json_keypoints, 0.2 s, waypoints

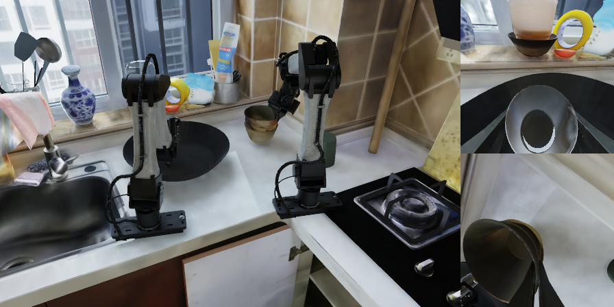R 383 -253 302, 37 9 -92, -56 -78 -30, 5. L 404 185 260, 95 13 -27, 15 -99 5, 81. Camera -756 150 898, 83 -16 -53, -19 -98 0
{"right": {"points": [337.8, -264.3, 412.5, 389.5, -243.8, 305.4, 375.7, -263.0, 297.9]}, "left": {"points": [289.6, 168.6, 292.1, 411.8, 134.5, 262.6, 396.3, 234.7, 257.2]}}

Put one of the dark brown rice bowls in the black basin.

{"right": {"points": [337.8, -264.4, 415.4, 388.0, -245.7, 307.6, 376.9, -261.2, 301.6]}, "left": {"points": [265.9, 166.6, 299.9, 387.3, 132.2, 266.5, 371.2, 233.7, 261.9]}}
